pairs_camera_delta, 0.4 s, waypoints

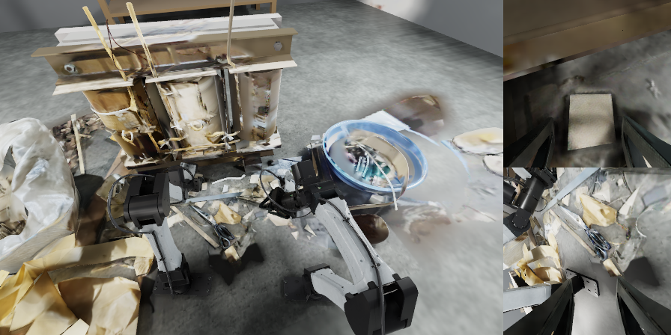R 52 136 689, -67 31 67, 71 53 47, 40. L -276 56 1007, 14 -24 96, 99 12 -11, 60. Camera 829, -1 -63 -78

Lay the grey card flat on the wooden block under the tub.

R: position x=+0 y=+0 z=+0 grip=-1 | L: position x=+2 y=+1 z=+2 rotation rx=-0.3 ry=+0.0 rz=+0.1 grip=+1
